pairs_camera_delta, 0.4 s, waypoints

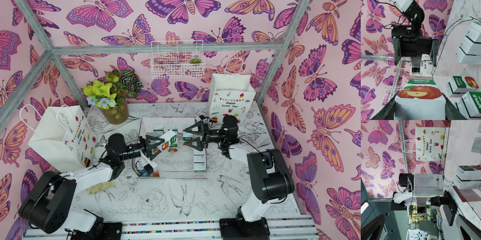R 30 73 813, -100 4 -2, 1 65 76, 92. L -77 105 798, 96 -19 21, -3 68 73, 50. Camera 919, -1 -62 -78

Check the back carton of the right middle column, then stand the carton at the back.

L: position x=+5 y=+24 z=-28 rotation rx=+2.5 ry=+13.9 rz=+14.5 grip=-10
